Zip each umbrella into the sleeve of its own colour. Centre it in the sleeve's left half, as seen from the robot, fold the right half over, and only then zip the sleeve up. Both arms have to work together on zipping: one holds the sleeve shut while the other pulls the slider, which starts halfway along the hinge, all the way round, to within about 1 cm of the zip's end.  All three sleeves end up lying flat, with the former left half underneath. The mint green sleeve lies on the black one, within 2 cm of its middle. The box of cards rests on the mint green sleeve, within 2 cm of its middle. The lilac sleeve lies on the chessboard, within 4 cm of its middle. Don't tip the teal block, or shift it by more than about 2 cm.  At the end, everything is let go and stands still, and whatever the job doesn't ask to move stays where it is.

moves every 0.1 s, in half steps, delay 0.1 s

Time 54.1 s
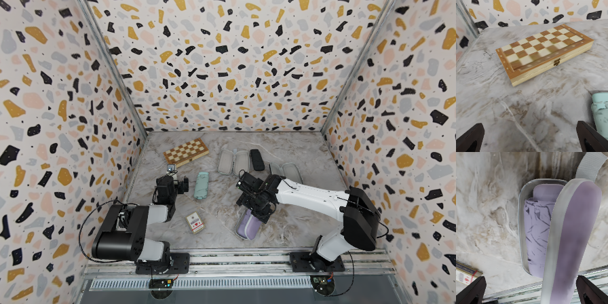C550 R525697331486599508584517448091 L442700377489540591599507508094

R476516519501502494500
R480514516
R480516516
R480514516
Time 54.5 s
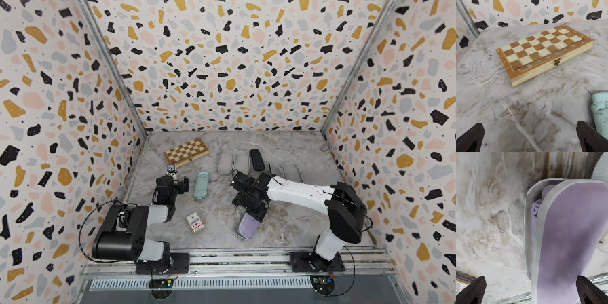C550 R522701333489599506584512448091 L442700377489540591599507508094

R480514516
R481512515504502499500
R481510515
R483510514
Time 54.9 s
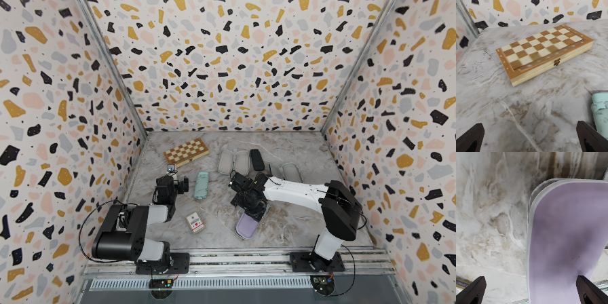C550 R521705334490599505585511448091 L442700377489540591599507508094

R482510516
R482510516
R486506514
R487502513
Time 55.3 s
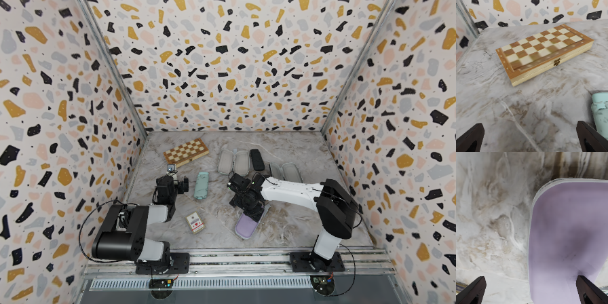C550 R520707335490599505585511448091 L442700377489540591599507508094

R489498511
R490498510
R492498509
R492498509
R492498509
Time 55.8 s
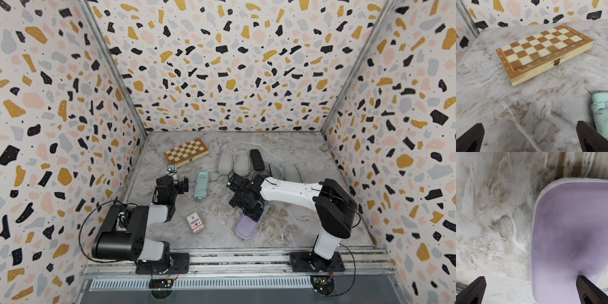C550 R519707335490599505585511448091 L442700377489540591599507508094

R496498508
R499498506
hold
hold
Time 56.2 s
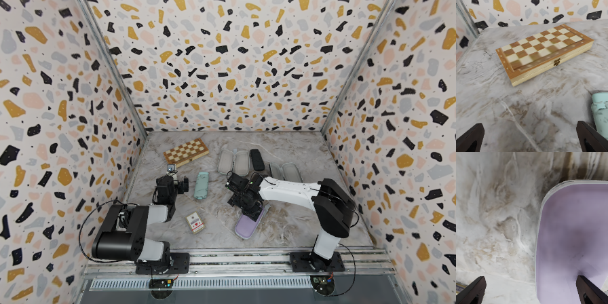C550 R518707336490599507584512447091 L442700377489540591599507508094

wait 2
R500488500
R500476500
R507456512500498497500
R516442523501494494500
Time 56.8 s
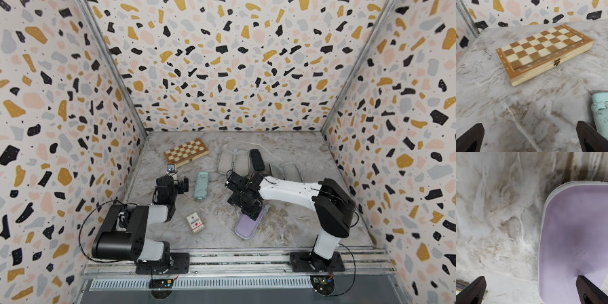C550 R518706337490599508584513447091 L442700377489540591599507508094

R529454546503486490500
R542474566503478488500
R551496572503474485500
R550510573504470482500
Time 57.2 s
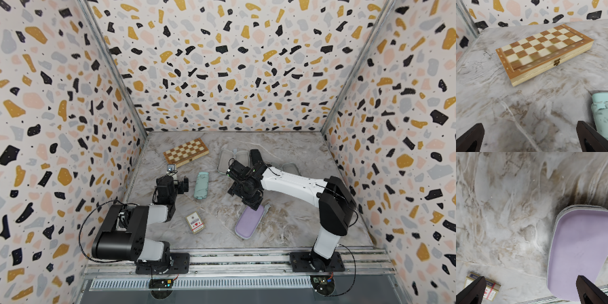C550 R519697346490599511586514451091 L442700377489540591599507508094

R544510572505466483500
R539504576507466487500
R540502580509466488494
R540502580509466488494
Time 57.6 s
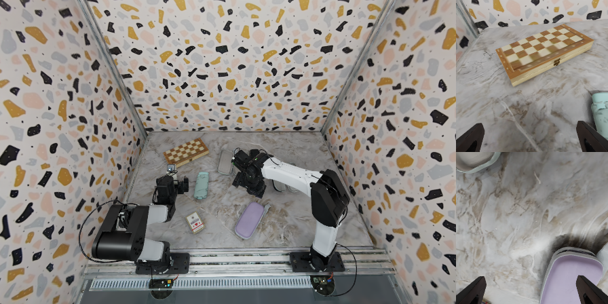C550 R524699357494599513591510460091 L442700377489540591599507508094

R537504580509466488500
R536506581509466488500
R536506581509466488500
R536504581509466488500
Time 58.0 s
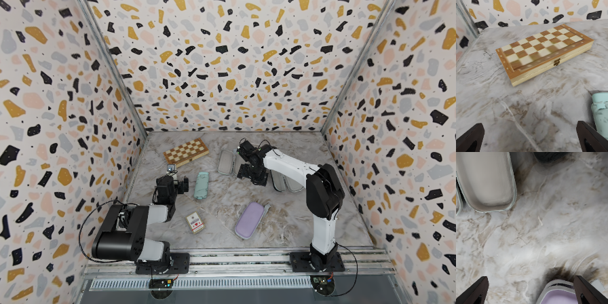C550 R529699370497598517596508472086 L442700377489540591599507508094

R535504584510466490493
R535504584508466491493
R534504582509468493500
R532504587509468493500
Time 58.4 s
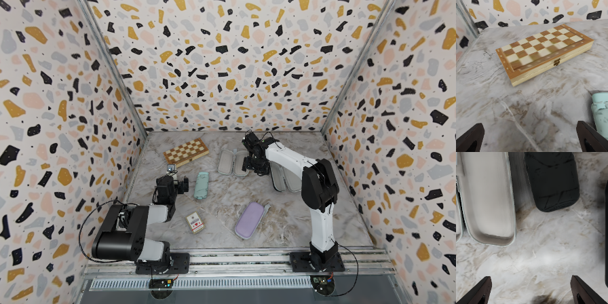C550 R535700385498598522599505486079 L442700377489540591599507508094

R531504585512468493500
R530504586512468493500
R520504558509474495500
R518504555508478497494
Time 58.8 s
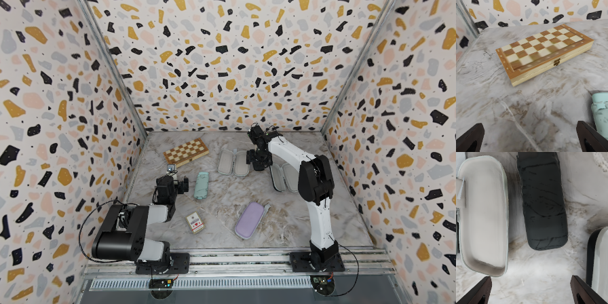C550 R540700396498596526600502497079 L442700377489540591599507508094

R513504549506478498494
R512502551507480499500
R516506546506482498500
R513506536504486499500
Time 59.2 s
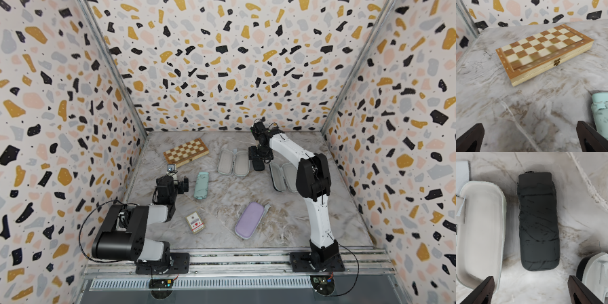C550 R543700404498595530600500506074 L442700377489540591599507508094

R506504531504486502500
R504504528504488502500
R503504526504488502500
R503504526502490503500
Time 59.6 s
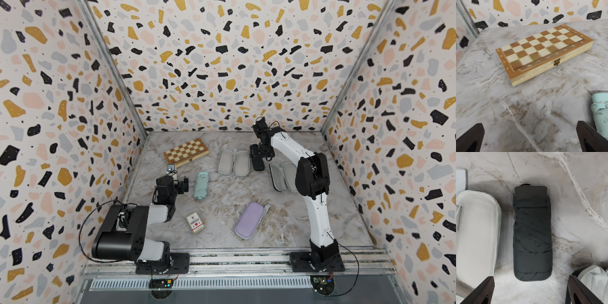C550 R545700408498595532599499511074 L442700377489540591599507508094

R503504526502490503500
R504506525502490503500
R502506516501492504500
R500506510501494504500
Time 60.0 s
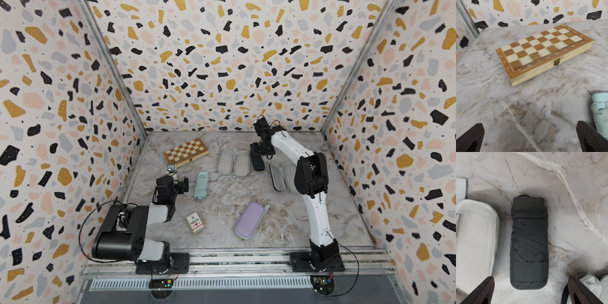C550 R546700411498594534599498514074 L442700377489540591599507508094

R495506507499494506500
R495506507499496506500
R495506507499496506500
R495506507499496506500
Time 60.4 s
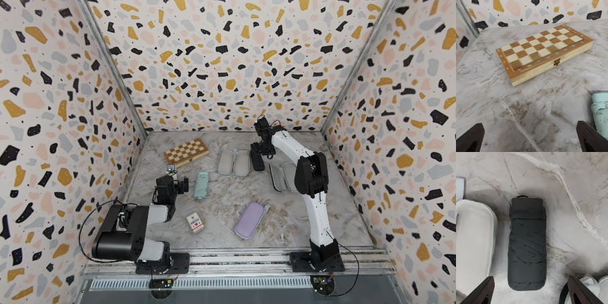C550 R546701412497594534599498514074 L442700377489540591599507508094

R495504507499496506500
R497502505
R497500505
R497498502
